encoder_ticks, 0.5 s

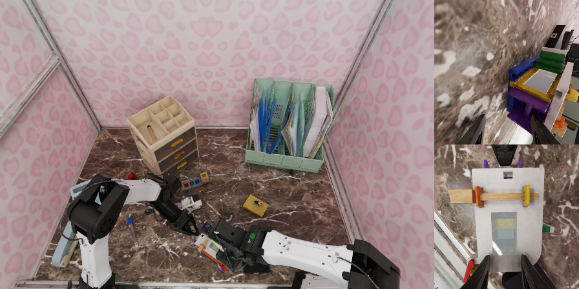R joints 64 73 41 -39 3 8, 123 -75 78, 18 27 -95, 82 -57 0, 40. L joints -27 115 60 -42 53 7, 202 48 32, -44 -67 -60, -30 -52 80, 53. Camera -103 -57 912, 63 2 -77, 1 -100 -1
2780,2877,2513,1601,2081,2134,40,1739,3352,2725,1569,2648,2132,53

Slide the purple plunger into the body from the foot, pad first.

2780,2894,2493,1569,2080,2135,40,1742,3360,2728,1558,2668,2161,0
